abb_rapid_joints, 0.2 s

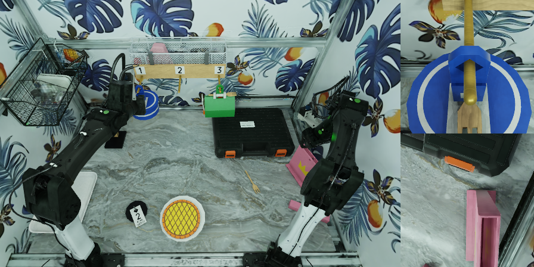R joints -28 114 121 -88 -11 -48, 373 -467 212, 21 12 -97, 35 -94 -3, 48. L joints -11 102 97 -25 -15 -8, 519 188 295, 87 0 -50, 0 -100 0, 48. Camera -127 -58 898, 63 0 -78, -1 -100 0
T_ROB_R: MoveAbsJ [-27.7,114.5,121.2,-87.7,-10.7,-47.9], vmax, fine, tool0;
T_ROB_R: g_MoveTo 47.6;
T_ROB_L: MoveAbsJ [-11.2,102.5,96.8,-24.6,-15.0,-8.0], vmax, fine, tool0;
T_ROB_L: g_MoveTo 47.7;

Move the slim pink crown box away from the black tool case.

T_ROB_R: MoveAbsJ [-28.6,115.0,121.3,-88.2,-9.3,-49.2], vmax, fine, tool0;
T_ROB_R: g_MoveTo 48.1;
T_ROB_L: g_MoveTo 48.4;
